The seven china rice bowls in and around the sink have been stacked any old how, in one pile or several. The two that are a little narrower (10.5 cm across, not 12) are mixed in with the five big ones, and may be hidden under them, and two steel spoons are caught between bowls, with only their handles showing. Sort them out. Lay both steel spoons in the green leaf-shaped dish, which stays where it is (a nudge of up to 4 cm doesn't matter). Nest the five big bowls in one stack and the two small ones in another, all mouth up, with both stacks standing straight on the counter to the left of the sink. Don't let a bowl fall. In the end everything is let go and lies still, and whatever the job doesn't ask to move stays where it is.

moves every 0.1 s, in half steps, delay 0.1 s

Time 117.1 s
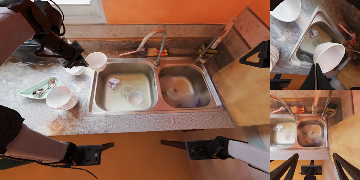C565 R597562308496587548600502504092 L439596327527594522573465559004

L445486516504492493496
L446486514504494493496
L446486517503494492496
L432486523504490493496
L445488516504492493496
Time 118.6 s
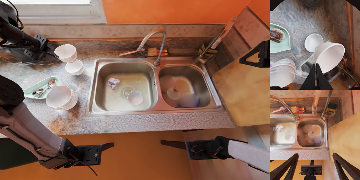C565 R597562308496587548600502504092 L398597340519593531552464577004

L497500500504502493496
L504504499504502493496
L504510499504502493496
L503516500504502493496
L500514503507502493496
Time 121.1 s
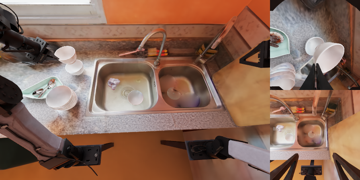C565 R597562308496587548600502504092 L397601340522592533551460576004

L501504496
L503504497
L501504499
hold
hold
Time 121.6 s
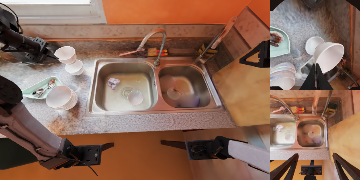C565 R597562308496587548600502504092 L397601340522592532551461577004

hold
L500520500
L499536499
L496566496499502499496
L494586497500504497496
L492588503
L489580509507504499496
L486564511508502500496
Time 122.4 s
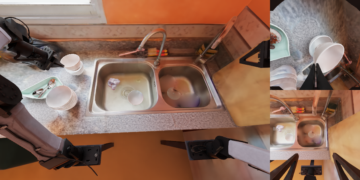C565 R597562308496587548600502504092 L398615337525593528551463578004

L487556510508502500496
L489542509506500500496
L492532506
L493524504
L494524503
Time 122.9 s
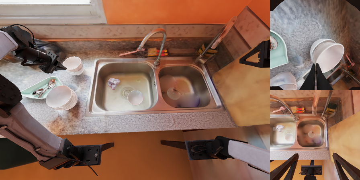C565 R597562308496587548600502504092 L397618338524592530552461576004

L494524500
L496522499
L497518500500500497530
L500516500499500499530
L501514499497500500522
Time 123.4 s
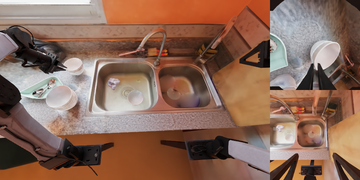C565 R597562308496587548600502504092 L397619339525591533552458575033

L501516493
L501516490493500499500
L501514493494500500500
L497490489
L496466484
L523458474496506499500
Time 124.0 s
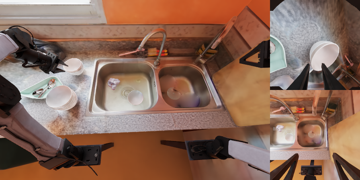C565 R597562308496587548600502504092 L397620339525591533552459575033

L548452469497510500500
L554454469500512500500
L572460467503514500500
L585468474506516503500
L595482473507518501500
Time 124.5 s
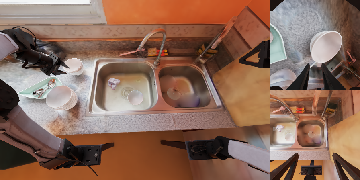C565 R597562308496587548600502504092 L404619333528592528555461574033

L569480490510514501500
L564480495511512503500
L565480497514512503500
L579484488513514501500
L566478495513510501500
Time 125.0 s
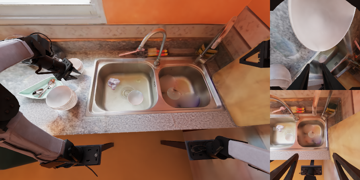C565 R597562308496587548600502504092 L420623327532592522564462567033

L566478501514510500500
L566482498514508500500
L581486490513510499500
L568480497513506499500
L568480500513506499500
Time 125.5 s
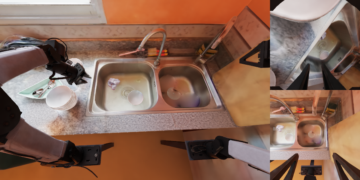C565 R597562308496587548600502504092 L435626323535592520571461559033

L569482498513506499500
L582488491513508499500
L566484495511506497500
L565484500513506499500
L566484501513504499500
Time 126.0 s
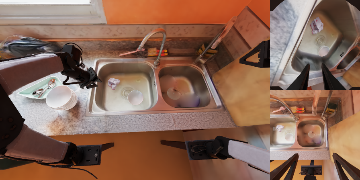C565 R597562308496587548600502504092 L448629320537591518575459552033

L581490493511508497500
L566486495510506499500
L564486498513504499500
L565488500513504499500
L576492494513506499500
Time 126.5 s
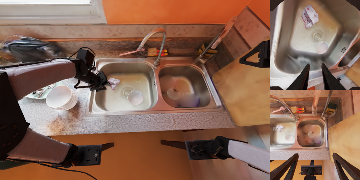C565 R597562308496587548600502504092 L461632316540590516578457545033

L564486498511504500500
L561494501511504500500
L561502501511502500500
L569514495511504500500
L557512497508502500500
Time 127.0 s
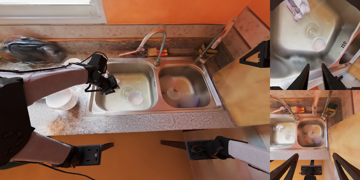C565 R597562308496587548600502504092 L476634312543589514582455536033

L548530503507500501500
L541552507507498501500
L544572501506500503500
L537552503
L524548513507496501500
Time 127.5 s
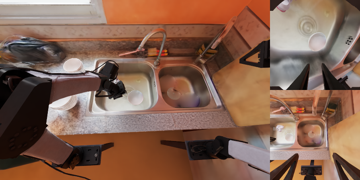C565 R597562308496587548600502504092 L485645308543589511584455531033

L511544525510494499500
L504556521507492501500
L501556516506492503500
L504540516507494501500
L503528520508494500500
